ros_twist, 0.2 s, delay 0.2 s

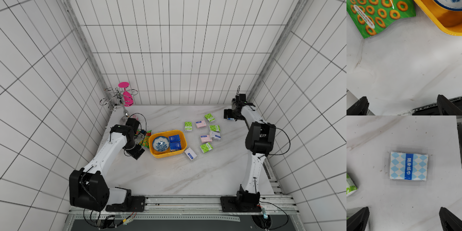R 544 -377 87, 44 -7 -90, -13 -99 2, 93. L 238 285 143, 10 10 -99, -53 -83 -14, 91. Camera -120 48 890, 65 1 -76, 0 -100 -1

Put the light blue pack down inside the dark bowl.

right_twist: {linear: {x: 0.006, y: 0.000, z: -0.033}, angular: {x: 0.00, y: 0.00, z: 0.00}}
right_gripper: {position: 0.093}
left_twist: {linear: {x: 0.001, y: -0.004, z: 0.000}, angular: {x: 0.01, y: 0.00, z: -0.02}}
left_gripper: {position: 0.093}
